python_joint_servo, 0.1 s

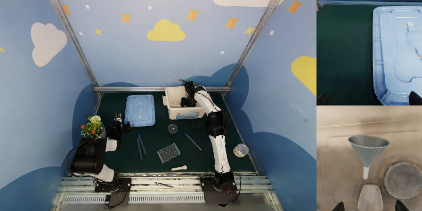R joints 14 140 133 -66 0 14, 528 -179 90, 29 7 -96, 1 -100 -7, 58. L joints -2 90 23 39 -6 -3, 382 312 70, 87 9 -48, 10 -100 -1, 96. Camera -119 50 884, 64 -1 -77, -1 -100 0
right.servo_j([0.240, 2.440, 2.319, -1.147, 0.007, 0.239])
right.gripper.move(0.058)
left.servo_j([-0.027, 1.567, 0.404, 0.675, -0.112, -0.057])
left.gripper.move(0.096)

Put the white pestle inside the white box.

right.servo_j([0.244, 2.254, 2.256, -1.091, 0.010, 0.240])
